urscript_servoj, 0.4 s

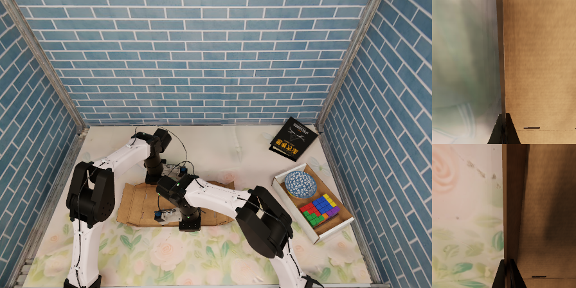R joints 55 119 91 -64 1 -35, 223 12 46, -1 -2 -100, 100 0 -1, 6. L joints -21 128 104 -66 0 69, 399 149 34, -1 0 -100, -100 0 1, 3. Camera -119 -62 895, 64 -1 -77, -1 -100 0
servoj([0.9618, 2.0684, 1.5953, -1.1170, 0.0135, -0.6163]) # right
rq_move(238) # right
servoj([-0.3731, 2.2275, 1.8088, -1.1545, 0.0031, 1.1983]) # left
rq_move(248) # left

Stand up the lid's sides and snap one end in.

servoj([0.9629, 2.0634, 1.5877, -1.1056, 0.0156, -0.6101]) # right
rq_move(255) # right
servoj([-0.3854, 2.1693, 1.7234, -1.1354, -0.0047, 1.1812]) # left
rq_move(255) # left
